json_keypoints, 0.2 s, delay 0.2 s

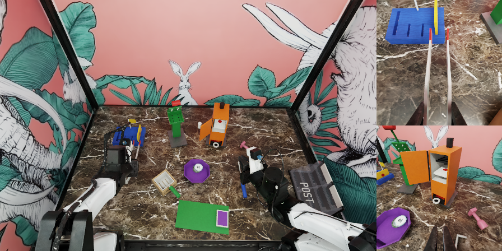R 302 -159 164, 90 37 -23, 37 -93 0, 8. L 323 297 90, 68 -2 -73, -4 -100 0, 32. Camera -129 65 887, 64 -1 -77, 0 -100 2
{"right": {"points": [194.2, -202.8, 191.3, 297.2, -145.8, 163.8, 307.8, -172.1, 163.7]}, "left": {"points": [241.1, 299.6, 177.7, 322.2, 270.9, 90.2, 324.1, 322.5, 90.3]}}

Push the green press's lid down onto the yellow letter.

{"right": {"points": [194.1, -202.8, 191.2, 297.0, -145.8, 163.6, 307.7, -172.1, 163.5]}, "left": {"points": [256.1, 302.2, 169.2, 336.8, 275.7, 80.9, 338.5, 325.8, 81.5]}}
